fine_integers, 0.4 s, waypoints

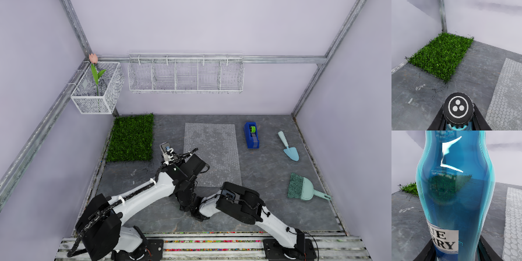R 307 200 51, 85 52 -6, 52 -85 1, 50. L 310 201 194, 77 48 -41, 52 -85 -1, 28. Camera -111 84 901, 63 -1 -78, -1 -100 1
30746,19962,5068,-19752,-5678,-18605,5035,30962,20050,19447,-23239,-6541,-14971,2779

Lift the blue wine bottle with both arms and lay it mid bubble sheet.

31600,16836,13038,-22062,-6946,-17409,1008,33547,19206,27228,-25339,-7407,-13524,0
